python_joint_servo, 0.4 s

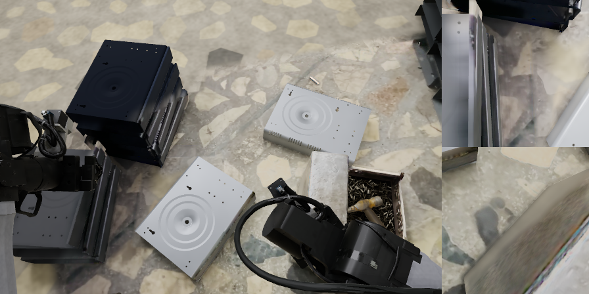R joints 62 77 83 -78 25 20, 188 -107 247, 52 6 -85, 54 -80 27, 50. L joints 12 77 99 -85 6 11, 271 353 304, 46 0 -89, -1 -100 0, 92. Camera 21 -2 862, 48 9 -87, 5 -100 -8
right.servo_j([1.077, 1.336, 1.450, -1.360, 0.444, 0.352])
right.gripper.move(0.050)
left.servo_j([0.210, 1.340, 1.720, -1.489, 0.106, 0.200])
left.gripper.move(0.092)

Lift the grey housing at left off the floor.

right.servo_j([1.287, 1.398, 1.395, -1.256, 0.592, 0.430])
